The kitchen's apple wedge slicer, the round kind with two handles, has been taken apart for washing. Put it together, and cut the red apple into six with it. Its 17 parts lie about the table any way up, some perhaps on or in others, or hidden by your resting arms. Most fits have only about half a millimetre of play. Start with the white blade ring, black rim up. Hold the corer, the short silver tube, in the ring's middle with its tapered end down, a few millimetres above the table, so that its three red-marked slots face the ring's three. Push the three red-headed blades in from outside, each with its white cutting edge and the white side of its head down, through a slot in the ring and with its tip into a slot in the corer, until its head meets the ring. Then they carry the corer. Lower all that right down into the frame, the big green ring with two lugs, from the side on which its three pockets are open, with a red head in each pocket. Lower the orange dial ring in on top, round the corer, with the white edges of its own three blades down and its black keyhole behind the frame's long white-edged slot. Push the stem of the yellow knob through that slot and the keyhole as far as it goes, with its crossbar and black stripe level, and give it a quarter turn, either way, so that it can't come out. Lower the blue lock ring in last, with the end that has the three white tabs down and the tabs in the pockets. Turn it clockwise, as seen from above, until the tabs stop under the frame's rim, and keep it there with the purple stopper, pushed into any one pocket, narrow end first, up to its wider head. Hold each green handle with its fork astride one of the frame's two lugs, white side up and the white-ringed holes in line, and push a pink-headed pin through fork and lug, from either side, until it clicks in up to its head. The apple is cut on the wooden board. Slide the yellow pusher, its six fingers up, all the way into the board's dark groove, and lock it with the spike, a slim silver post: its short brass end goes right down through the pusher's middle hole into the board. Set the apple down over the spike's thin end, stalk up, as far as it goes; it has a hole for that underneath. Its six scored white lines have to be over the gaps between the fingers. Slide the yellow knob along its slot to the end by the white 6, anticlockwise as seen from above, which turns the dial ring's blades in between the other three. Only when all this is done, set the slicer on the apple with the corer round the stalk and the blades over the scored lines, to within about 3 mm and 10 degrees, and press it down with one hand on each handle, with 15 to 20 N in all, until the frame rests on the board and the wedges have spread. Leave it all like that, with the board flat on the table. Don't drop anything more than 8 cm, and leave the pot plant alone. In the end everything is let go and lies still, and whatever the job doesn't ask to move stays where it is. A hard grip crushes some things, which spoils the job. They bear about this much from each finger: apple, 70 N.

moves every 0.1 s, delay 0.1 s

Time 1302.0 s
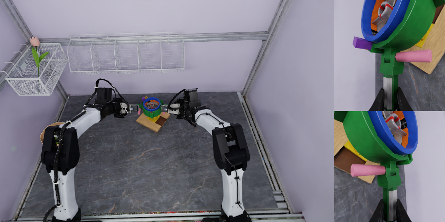C551 R506695416451560563505430571018 L451696418554561559499570429018

R501515499 L502516501
R501518498 L501518500
R502520497 L501521500
R502523497 L501523499
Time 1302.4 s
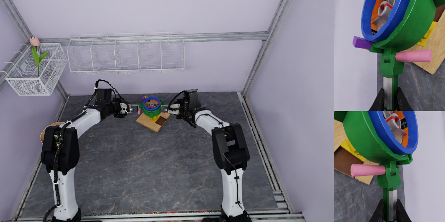C551 R506696417451558565505428569018 L450696419554559561499572431018

R502525496497500499490 L501526499497500500490
R502528495496500499490 L501529498496500500490
R502530493495500499490 L501531497495500500490
R503533493494500498490 L501533497494501500490
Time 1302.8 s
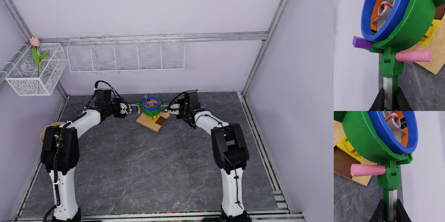C551 R506696418450556566506426567018 L450696419554557562500574433018

R503535492493500498490 L501537496493501500490
R503538492493500497490 L502539495493501500490
R503540491492500497490 L502542494492501501490
R503543490492500497490 L502545493492501501490
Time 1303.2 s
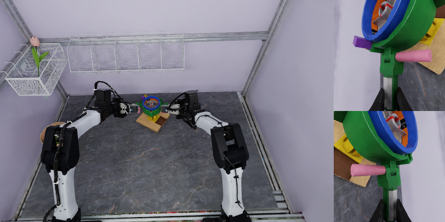C551 R506696418449554567507425565018 L450696420554555564500576434018

R503545489491500496490 L502548493491501501490
R503547489491500496490 L502550492491501501490
R503550488490501496490 L502553492490501501490
R503552487490501496490 L502555490489501502490
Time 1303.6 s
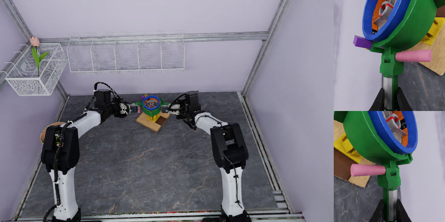C551 R506697419448552568507423564018 L450696421554553565501577437018

R500500500500500500490 L500500500500500500490
R500500500 L500500500
hold
hold
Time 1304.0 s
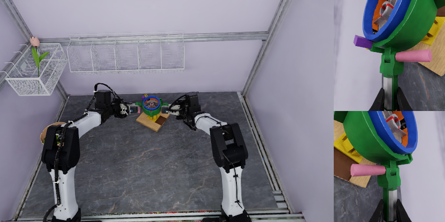C551 R506698419448551569508423563018 L450697421555552566501578437018

R500501497498500499490 L501502498497500500490
R501501496496500498490 L501503496495500501490
R501501494494500497490 L501504495493500501490
R502501492492500496490 L502505493491500501490
R502502491492500495490 L502506493491501501490
R503503490491500495490 L502507493490500501490
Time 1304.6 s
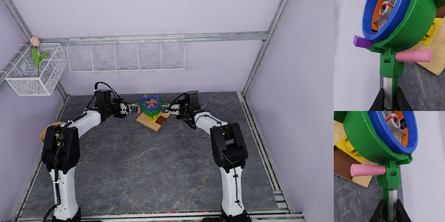C551 R505697419449555566507426567018 L450697420554555563501575434018

R504505490492500495490 L502509493491501501490
R504508490492501496490 L503510493491501500490
R504510491493501497490 L503513494493500500490
R505512491494501497490 L503515495493500500490
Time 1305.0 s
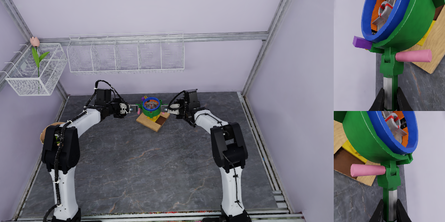C551 R505698418449559563506429570018 L450697419554559560500571430018

R505514491493501497490 L503517495493500500490
R505516491493501497490 L503519495492500500490
R505519490492501497490 L503522494492501500490
R505521489492501497490 L503524494492501500490
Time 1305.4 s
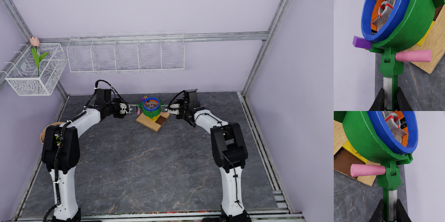C551 R505698418449559563506429571018 L450697419554560559500571429018

R505521490492501497490 L503524494492501500490
R505521490492501497490 L503524494492501500490
R505521490492501497490 L503524494492501500490
R505521490492501497490 L503524494492501500490
R505521490492501497490 L503524494492501500490
R505520490492501497490 L503523493492501500490
